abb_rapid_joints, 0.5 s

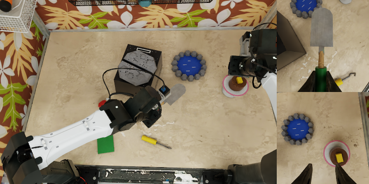R joints -3 90 83 -52 0 3, 396 -322 206, 50 -4 -86, -9 -100 0, 42. L joints -55 89 67 -32 -5 -5, 246 -19 155, 39 -43 -82, -75 -67 -1, 20. Camera 3 0 866, 40 6 -91, 3 -100 -5
T_ROB_R: MoveAbsJ [-2.7,90.0,82.8,-51.9,0.5,2.7], vmax, fine, tool0;
T_ROB_R: g_MoveTo 41.7;
T_ROB_L: MoveAbsJ [-54.6,89.2,66.8,-32.1,-4.9,-4.7], vmax, fine, tool0;
T_ROB_L: g_MoveTo 19.9;

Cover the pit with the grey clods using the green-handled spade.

T_ROB_R: g_MoveTo 41.8;
T_ROB_L: MoveAbsJ [-54.3,97.6,46.3,3.4,-3.4,-2.1], vmax, fine, tool0;
T_ROB_L: g_MoveTo 0.0;
